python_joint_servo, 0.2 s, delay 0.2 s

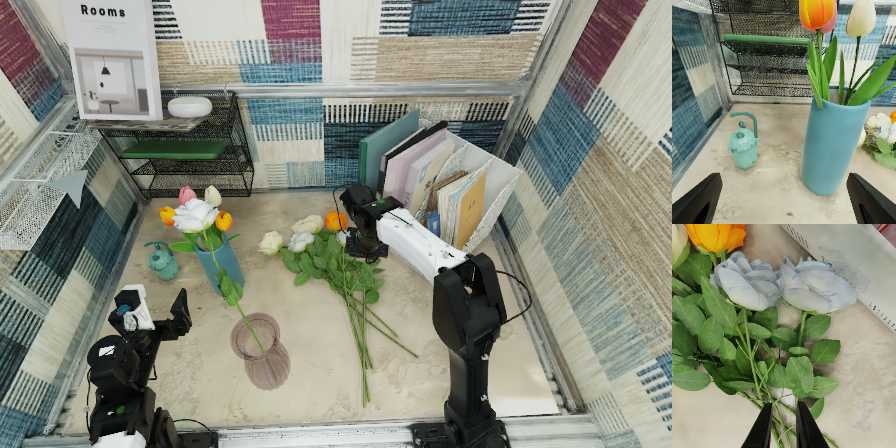R joints 25 113 97 -57 7 33, 412 -129 122, 30 1 -95, -14 -99 -6, 20. L joints 11 20 7 8 11 1, 265 324 197, 100 1 -10, 1 -100 0, 92. Camera -109 -34 886, 63 -3 -78, -4 -100 0
right.servo_j([0.442, 1.969, 1.692, -0.987, 0.126, 0.580])
right.gripper.move(0.020)
left.servo_j([0.193, 0.340, 0.123, 0.141, 0.187, 0.013])
left.gripper.move(0.092)

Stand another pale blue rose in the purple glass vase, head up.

right.servo_j([0.420, 2.051, 1.779, -1.083, 0.150, 0.609])
